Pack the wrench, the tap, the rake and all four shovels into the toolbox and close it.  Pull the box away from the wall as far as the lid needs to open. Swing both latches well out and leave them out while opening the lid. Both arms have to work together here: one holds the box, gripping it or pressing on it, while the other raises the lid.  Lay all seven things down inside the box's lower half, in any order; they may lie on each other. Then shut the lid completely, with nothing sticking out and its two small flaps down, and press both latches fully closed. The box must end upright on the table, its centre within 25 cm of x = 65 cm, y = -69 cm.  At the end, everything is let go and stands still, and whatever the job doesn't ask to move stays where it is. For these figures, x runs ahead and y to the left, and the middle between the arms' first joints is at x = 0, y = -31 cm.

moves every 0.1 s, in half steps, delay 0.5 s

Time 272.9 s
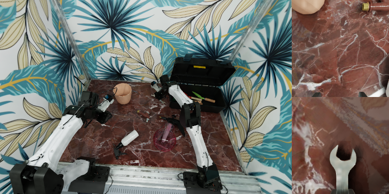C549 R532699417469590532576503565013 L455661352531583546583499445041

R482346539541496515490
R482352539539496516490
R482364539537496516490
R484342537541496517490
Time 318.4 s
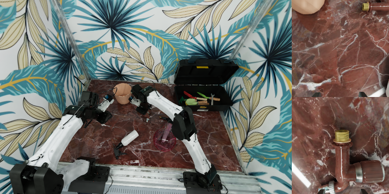C549 R506685374498598521554484583038 L455661352531583546583499445041

R504502498
R504502498
R504502498
hold
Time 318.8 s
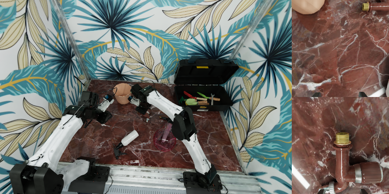C549 R505684374497598522553483583038 L455661352531583546583499445041

hold
R498528506
R497554514
R495574520
R494582524
R496572526
R496554526
R498544526504500504500
R498544524
R501542518
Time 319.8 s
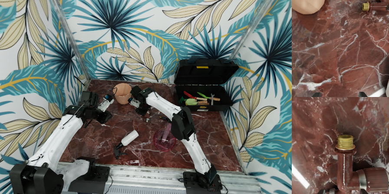C549 R505693374499598520552484584038 L455661352531583546583499445041

R503534512
R502520508
R502512508
R502512508500502504462
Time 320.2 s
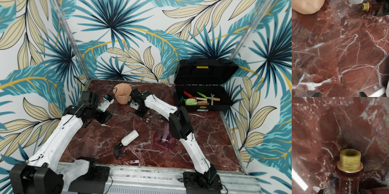C549 R503698377498598521551483584038 L455661352531583546583499445041

R502512508500502502462
R504512508500502502473
R502512506500502502473
R502512506500502502473
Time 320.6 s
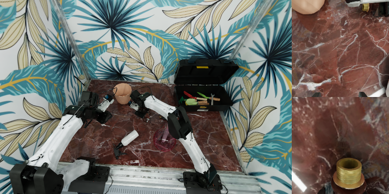C549 R504701377499598521551483584038 L455661352531583546583499445041

R502484506
R502456506
R502424506502502504490
R504396508506502506490
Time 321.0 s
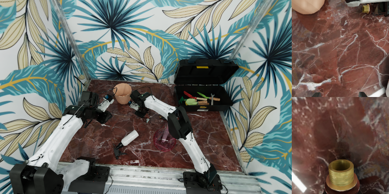C549 R503701377498598521551483584028 L455661352531583546583499445041

R508370505513502509490
R514346503517502513490
R512360503517502513490
R527342512521510517490
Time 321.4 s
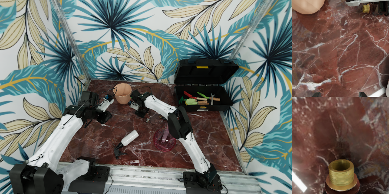C549 R504699378498598521552483584028 L455661352531583546583499445041

R543338519523520517490
R567350522521532515490
R584362525519542513490
R571386520517538511490
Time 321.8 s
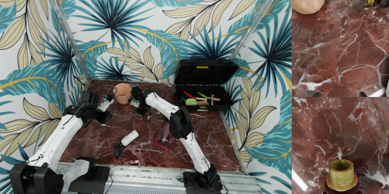C549 R505689378496597523552483583028 L455661352531583546583499445041

R555412511514530507490
R538432504512522503490
R526440498510516503490
R526438498510514503490
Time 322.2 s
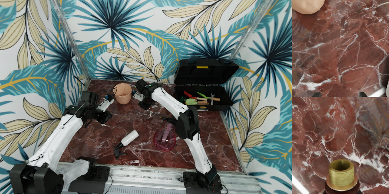C549 R512674382493595529562481576028 L455661352531583546583499445041

R528434502512514503490
R528430502512514503490
R528428504514514503490
R524428504514512505490
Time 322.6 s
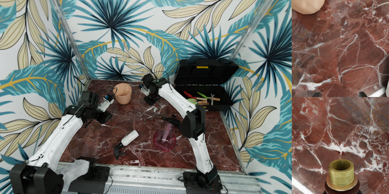C549 R518670384495595531571481568028 L455661352531583546583499445041

R516426503516510505490
R512428501516508505490
R512430501514506505490
R512432501514506505490
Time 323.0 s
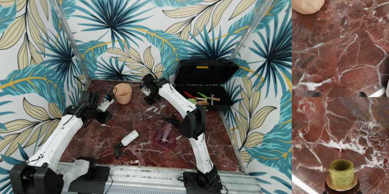C549 R520671384497595530574482565028 L455661352531583546583499445041

R510440501512504503490
R506454504510502503490
R502478504506502502490
hold
